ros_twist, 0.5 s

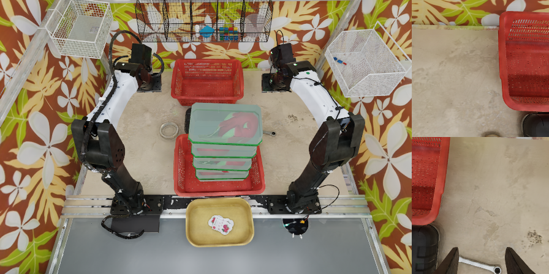R 434 -226 211, 55 2 -84, 3 -100 0, 47. L 434 250 218, 56 0 -83, 0 -100 0, 47. Camera -185 27 887, 49 1 -87, 0 -100 -1

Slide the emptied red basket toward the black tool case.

right_twist: {linear: {x: -0.001, y: -0.002, z: 0.002}, angular: {x: 0.00, y: -0.01, z: -0.01}}
right_gripper: {position: 0.048}
left_twist: {linear: {x: 0.000, y: 0.000, z: -0.001}, angular: {x: 0.00, y: 0.00, z: 0.00}}
left_gripper: {position: 0.048}
